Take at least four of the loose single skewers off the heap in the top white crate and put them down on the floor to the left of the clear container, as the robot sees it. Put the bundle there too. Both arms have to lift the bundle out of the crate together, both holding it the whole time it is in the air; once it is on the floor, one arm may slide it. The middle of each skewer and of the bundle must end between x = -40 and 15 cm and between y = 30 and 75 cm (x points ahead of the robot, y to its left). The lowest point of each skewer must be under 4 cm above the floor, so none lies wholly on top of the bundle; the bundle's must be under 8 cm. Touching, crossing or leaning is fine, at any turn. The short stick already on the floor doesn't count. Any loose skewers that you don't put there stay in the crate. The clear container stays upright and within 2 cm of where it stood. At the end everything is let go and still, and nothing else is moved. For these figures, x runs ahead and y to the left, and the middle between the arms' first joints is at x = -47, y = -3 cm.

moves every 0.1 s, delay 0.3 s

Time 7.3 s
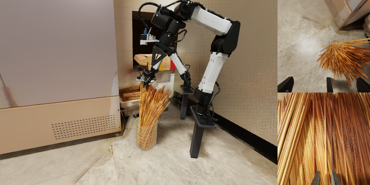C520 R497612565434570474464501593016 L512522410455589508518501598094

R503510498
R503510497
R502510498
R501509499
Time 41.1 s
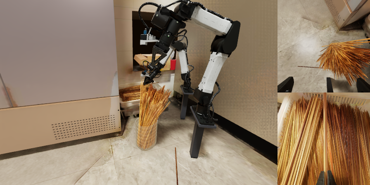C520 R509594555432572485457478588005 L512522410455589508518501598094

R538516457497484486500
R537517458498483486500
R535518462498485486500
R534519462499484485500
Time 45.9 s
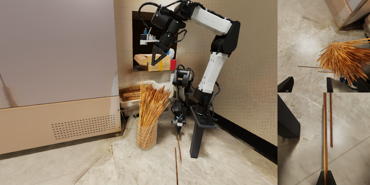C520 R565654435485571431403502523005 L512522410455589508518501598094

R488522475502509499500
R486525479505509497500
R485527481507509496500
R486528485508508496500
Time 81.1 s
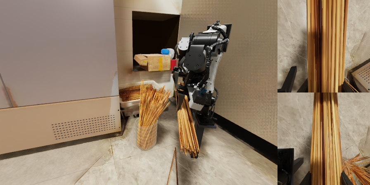C520 R545553395481583448402489518040 L537563351475595485404477516041

R490551468501499497500 L490505461489498511500
R492545477501500496500 L491500469490499510500
R492547479500501496500 L490501471489500510500
R492549479500501496500 L489502471489500510500
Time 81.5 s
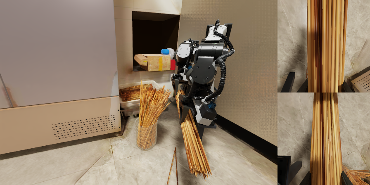C520 R544561388484583447401488512040 L538570342474595482404476511041

R492556474500501496500 L490510467489500509500
R492562475500501496500 L490517467490500508500
R493564478500502496500 L489518470489502508500
R494562481499503496500 L488516474489502508500
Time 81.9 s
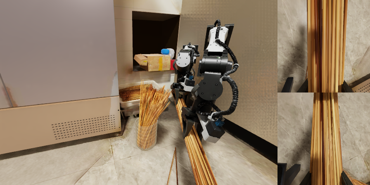C520 R544570382487584447401489508040 L539579336475595481403476506041

R494562484499504496500 L487516477489503508500
R495563486498506496500 L487518479490505507500
R496563488498506496500 L487518481490505507500
R498565492498507495500 L487521485491507506500
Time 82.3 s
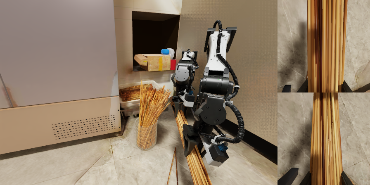C520 R543584377489585448401490505040 L540593332476595480403476503041

R499566495498508495500 L486522488491507506500
R499566496498509495500 L485521490491508505500
R500567499498510495500 L484522492491509505500
R501567501498511495500 L483523494491511505500
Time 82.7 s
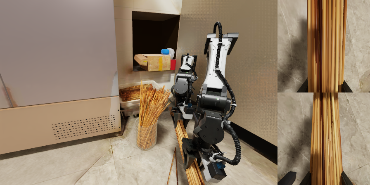C520 R544597376489586449401491505040 L541606330476595480403476503041

R502568504498512495500 L482524497492511505500
R501568506498513495500 L482525499492511504500
R501568507498513495500 L481525500492512504500
R500567508498514495500 L479525501493512504500
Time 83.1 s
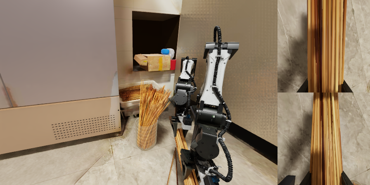C520 R545610377490586450401493507040 L541620331477595481403477506041

R499568509499514495500 L479527503494512504500
R500568510499513495500 L479528504494512504500
R500565510499513495500 L480525504495512504500
R500565511498513496500 L480526505495512504500
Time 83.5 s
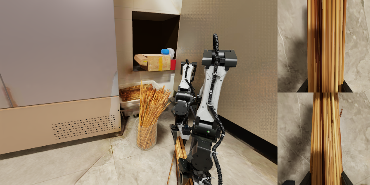C520 R547624379489587451401495512040 L541634333477595481403479511041

R501565511498513496500 L480527504496512504500
R500562511498513496500 L480524504497511504500
R500563511498512496500 L481525504497511504500
R499561511498512497500 L481524504497510504500
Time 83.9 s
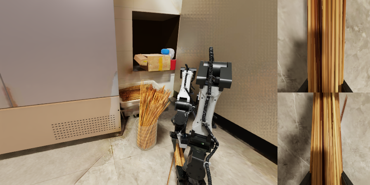C520 R548638381489587452401497516040 L540647335477595480403480515041

R499559511499511497500 L481523504498510504500
R498547510499510497500 L481512503498509504500
R497542509499510497500 L481507503499508504500
R497539509500509497500 L482505503499508504500
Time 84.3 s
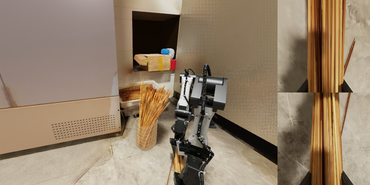C520 R549650382489587452402498520040 L540659337477595480404481519041

R497540510500509497500 L483507504500507504500
R499539513501509497500 L485509506501507504500
R500536514501509497500 L486509508502506503500
R499532513502509497500 L486509508502506503500
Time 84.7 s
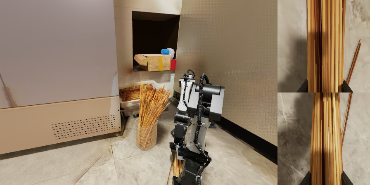C520 R549656381488586451402499521040 L538663336476595478404481522041

R499529513502509497500 L486509507502505503500
R499527513502509497500 L486509507502505503500
R499526512502508497500 L486510507503505503500
R498523512503508497500 L486509507503505503500
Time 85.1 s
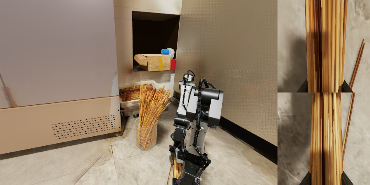C520 R549662382488586450402499522040 L539666336476594478405481523041

R498519512503508497500 L486507507503505503500
R500517513503508496500 L488505507502504502500
R500517513503507496500 L489505507502504502500
R500517513503507496500 L489505508503504502500
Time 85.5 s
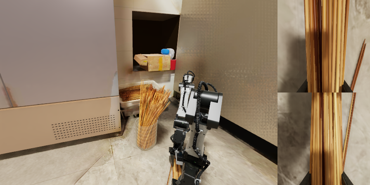C520 R549664382487586450403498523040 L538667336475594478405480524041

R500517513503507496500 L490506509503504502500
R500517513503507496500 L490505508503504502500
R500517513503507496500 L490505508503504502500
R501516513503507496500 L490505508503504501500
R502515512503506497500 L490505508503503501500
R502514512503505497500 L491505508503503501500
R502514512503505497500 L491504507503503502500
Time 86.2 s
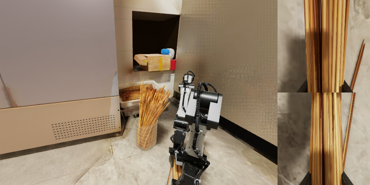C520 R549665381487585450403499524040 L537667336474594478405480526041

R501514512503505497500 L491504507503503502500
R502514512503504498500 L491504507503503502500
R502514512503504498500 L491504507503502502500
R502514512503504498500 L491504507503502502500
R502514512503504498500 L491504507503502502500
R502514512503504498500 L491504508503503501500
R502514512503504498500 L492504508503503501500
R502514512503504498500 L492504507503503502500
R502513511503503498500 L492504507503502502500
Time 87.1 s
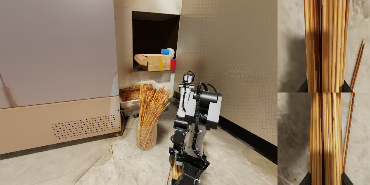C520 R549665381487585450403500525040 L537667336474594478405480526041

R502513512503503498500 L492504507503502502500
R502513512503503498500 L492504507503502501500
R502513512503503498500 L492504508503502501500
R502513512503503498500 L492504508503502501500
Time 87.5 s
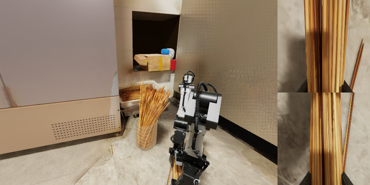C520 R549665381487585450403500526040 L537668336474594478406480526041

R502513512503503498500 L492504507503502501500
R502512512504502498521 L493503508503502501519
R503511512504502499521 L494502508503502501519
R503508512504499500513 L494498507503502501513
R500498506502495503500 L496494504
R498489501501494505500 L497491505
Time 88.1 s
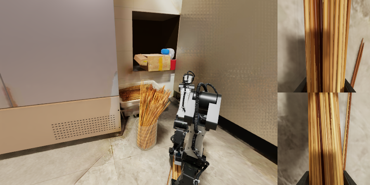C520 R550667383487586451406504533059 L536668337473594479406478527058

R499487504501493505500 L499487505
R499482506501493505500 L499480505
R499477508500493505500 L500473505
R497473507498493506500 L497466501
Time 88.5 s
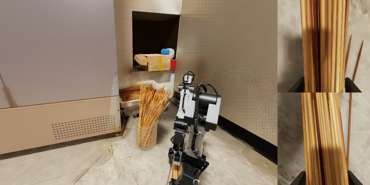C520 R550669385487586451406505534059 L536668338472594480406478527059

R495468505495493507500 L492458489496501502500
R492464501491493508500 L489455482494501503500
R491459496488493509500 L490455482494501504500
R489455490484493511500 L492458484495501503500
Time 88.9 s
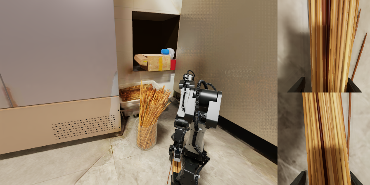C520 R553669393487587453406505535059 L541665346476596487406479526059

R488452484481492512500 L495461488496501502500
R486450478480492512500 L495465489496501501500
R484448472479492513500 L494468488496502502500
R482447469480492513500 L493470487495502502500
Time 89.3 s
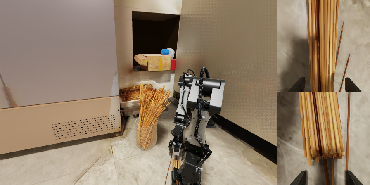C520 R555669403486586451407506536059 L540656344474595484406478526060

R482446465481492513500 L493474487495502502500
R482445463481492513500 L493474487496502502500
R482445464481492513500 L493474486495501502500
R483446467481492513500 L493472486495501502500
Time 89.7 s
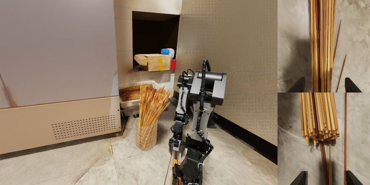C520 R555668407485582445407507536059 L540652345474595485406478526060

R483447468482492513500 L493473487495501502500
R483449467484492513500 L493476487495501502500
R483450464486492513500 L493479487495501502500
R483451463487492512500 L493481487496501501500
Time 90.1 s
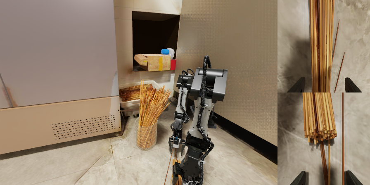C520 R555667407483578440407507536059 L540650345474595485406478526060

R484452465488492512500 L493481487495501502500
R484453465488492512500 L492481485495501502500
R484454466489492512500 L491481484495501502500
R485454466489492511500 L491480484494501502500
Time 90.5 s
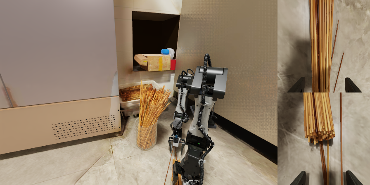C520 R555666407482576438407508536059 L541649345474596486406478526060

R485455467489492511500 L491480484494501502500
R485455467489492511500 L491480483494501502500
R484455467490493512500 L491480483494501502500
R484455467490493512500 L491480483494501502500
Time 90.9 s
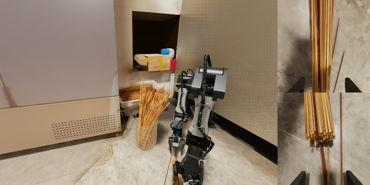C520 R555665407482576437407508535059 L541650345474596486406479525060

R484455467490493512500 L491480483494501502500
R484455468490493512500 L491480483494501502500
R484455467490493512500 L491482484494501502500
R484455467490493512500 L494488489496501502500
R484455468490493512500 L497494494
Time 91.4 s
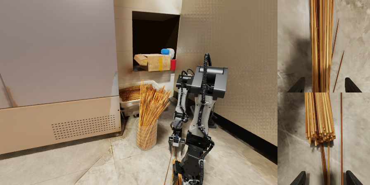C520 R555665406483576437407508535059 L540648344474595485406478526060

R484455467490493512500 L499498497
R484455467490493512500 L498498497
R484455468490493512500 L498497497
R484455467490493512500 L498497496
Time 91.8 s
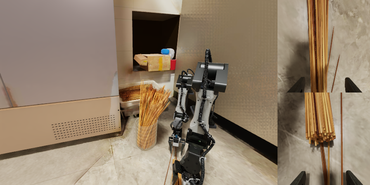C520 R555665406483576437407508535059 L539645342472595483406478527060

R484455468490493512500 L498497497
R484455467490493512500 L498497496
R484455467490493512500 L498497496
R484455468490493512500 L498497496
R484455468490493512500 L498497496
R484455468490493512500 L489501508497504496464
R484455467490493512500 L481504519496507492464
R484455468490493512500 L481505522496507491481
R485458470490493511500 L480510528495507488500
R487464474492493510500 L486514528495504486500
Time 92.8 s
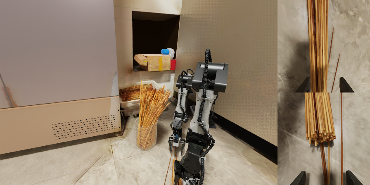C520 R555665406482575437407508535059 L537645344473595483407479530025

R489469478493493510500 L492515523495501487500
R489470478494493510500 L495527522496501487500
R489470478494493510500 L498538518496499488500
R490470478494493510500 L501538514496498489500
